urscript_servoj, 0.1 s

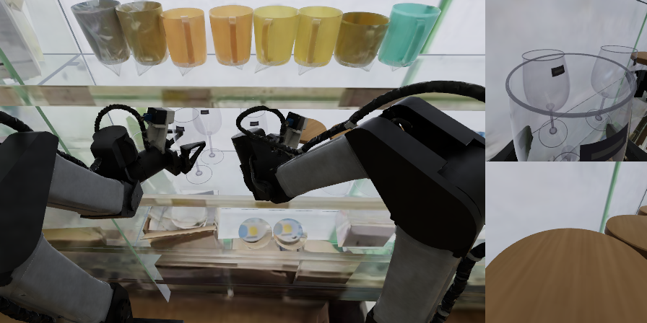R joints 39 103 50 18 75 34, 390 -125 107, 77 -62 -15, -63 -78 1, 88. L joints 5 86 25 55 41 3, 381 151 133, 80 -60 -8, -60 -80 2, 77. Camera -88 0 513, 72 4 -69, 4 -100 -1
servoj([0.6825, 1.8018, 0.8717, 0.3151, 1.3167, 0.5876]) # right
rq_move(14) # right
servoj([0.0889, 1.5097, 0.4368, 0.9641, 0.7233, 0.0561]) # left
rq_move(45) # left

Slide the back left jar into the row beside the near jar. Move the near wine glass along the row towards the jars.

servoj([0.6944, 1.7917, 0.8864, 0.2924, 1.3400, 0.6119]) # right
rq_move(47) # right
servoj([0.0981, 1.5064, 0.4432, 0.9548, 0.7564, 0.0832]) # left
rq_move(76) # left
